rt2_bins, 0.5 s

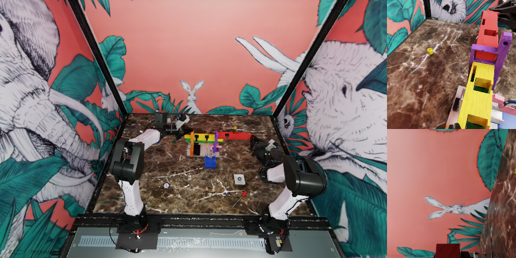R 412 -290 155, 97 24 0, 0 1 -100, 16. L 441 66 182, 24 -93 -29, -97 -25 1, 0. Camera -129 56 874, 64 -1 -77, 1 -100 1

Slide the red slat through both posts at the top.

0 125 134 130 126 128 125 219 128 128 128 128 128 128 255
